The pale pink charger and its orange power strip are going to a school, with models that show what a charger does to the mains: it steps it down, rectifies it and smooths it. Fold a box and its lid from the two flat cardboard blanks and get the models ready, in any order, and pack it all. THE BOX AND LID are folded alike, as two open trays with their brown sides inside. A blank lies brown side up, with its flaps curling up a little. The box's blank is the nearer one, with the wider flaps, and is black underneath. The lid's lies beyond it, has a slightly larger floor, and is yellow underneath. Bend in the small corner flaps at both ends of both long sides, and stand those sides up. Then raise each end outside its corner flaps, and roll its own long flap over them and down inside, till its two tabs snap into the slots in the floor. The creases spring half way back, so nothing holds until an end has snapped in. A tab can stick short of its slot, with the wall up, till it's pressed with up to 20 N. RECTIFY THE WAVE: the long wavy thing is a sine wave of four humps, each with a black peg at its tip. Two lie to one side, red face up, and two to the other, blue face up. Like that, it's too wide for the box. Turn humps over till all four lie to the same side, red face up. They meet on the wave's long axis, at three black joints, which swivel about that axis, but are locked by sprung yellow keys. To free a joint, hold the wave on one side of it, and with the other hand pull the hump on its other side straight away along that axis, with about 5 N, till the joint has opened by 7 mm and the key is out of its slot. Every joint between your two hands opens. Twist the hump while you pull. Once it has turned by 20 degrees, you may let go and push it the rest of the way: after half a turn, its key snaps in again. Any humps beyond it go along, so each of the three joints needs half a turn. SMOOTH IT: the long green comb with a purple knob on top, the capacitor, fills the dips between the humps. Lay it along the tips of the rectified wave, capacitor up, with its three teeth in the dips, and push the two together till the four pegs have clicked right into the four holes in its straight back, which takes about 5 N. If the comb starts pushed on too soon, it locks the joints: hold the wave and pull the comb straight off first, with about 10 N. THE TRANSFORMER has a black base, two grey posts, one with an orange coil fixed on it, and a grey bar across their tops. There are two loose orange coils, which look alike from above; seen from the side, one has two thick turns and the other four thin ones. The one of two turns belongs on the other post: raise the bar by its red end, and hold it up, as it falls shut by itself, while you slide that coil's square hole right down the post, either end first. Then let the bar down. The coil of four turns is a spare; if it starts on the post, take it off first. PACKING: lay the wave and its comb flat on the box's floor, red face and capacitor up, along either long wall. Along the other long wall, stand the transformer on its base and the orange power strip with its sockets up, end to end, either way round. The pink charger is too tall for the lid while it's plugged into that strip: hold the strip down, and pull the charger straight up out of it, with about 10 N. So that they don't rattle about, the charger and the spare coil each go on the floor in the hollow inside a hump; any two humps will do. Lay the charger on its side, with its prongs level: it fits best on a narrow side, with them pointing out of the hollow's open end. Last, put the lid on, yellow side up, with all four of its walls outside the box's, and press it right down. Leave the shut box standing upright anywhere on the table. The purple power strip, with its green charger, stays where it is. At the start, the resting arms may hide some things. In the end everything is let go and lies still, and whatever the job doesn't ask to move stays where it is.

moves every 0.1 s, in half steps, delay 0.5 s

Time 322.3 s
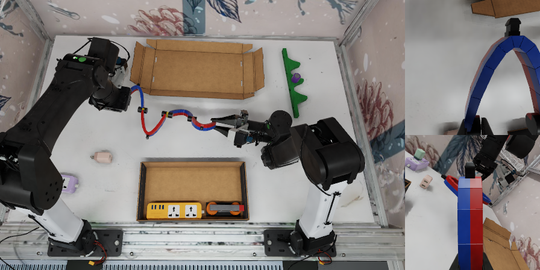C568 R506684336402498517515439578017 L440686349506598519598498481013

R500520498341498523490 L509498498
R500520498339498525490 L509498498
R500520498339498525490 L509498498
R501518496341498525490 L510496501
R501518496341498525490 L510496501
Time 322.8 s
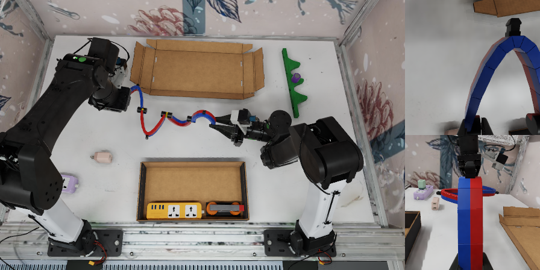C568 R505684337402497518518503598018 L440686349505598518598499481013

R501516496378496518490 L510496501
R500512494414496513490 L512496501
R500512494436496508490 L512496501505498503490
R500510494444498508490 L514496502505498503490
R499510496449498507490 L514496502
